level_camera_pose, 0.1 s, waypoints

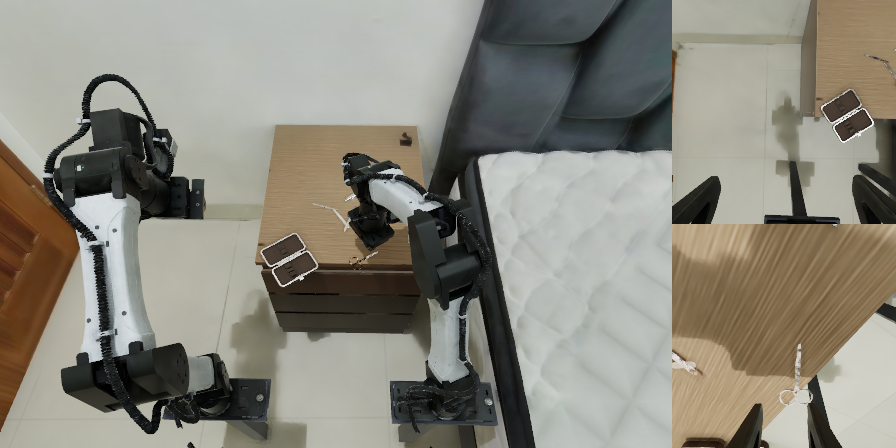R 74 837 507, -1 100 2, 51 2 -86, 31. L -293 582 432, -1 88 47, 100 0 1, 94. Camera 1374, 0 83 56, 100 0 0
R518709377499600502551502414031 L427645358499588547600500501094

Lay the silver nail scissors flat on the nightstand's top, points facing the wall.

R518710375500600499551499414031
